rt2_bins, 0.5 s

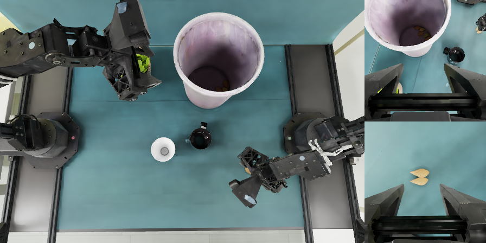R -106 -240 56, 0 1 -100, 72 69 0, 53. L 111 64 375, 18 -64 -74, -96 -27 0, 63. Camera -117 5 848, 22 -1 -98, 0 -100 1

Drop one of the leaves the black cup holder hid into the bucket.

0 125 129 110 128 128 128 41 128 128 128 128 128 128 0
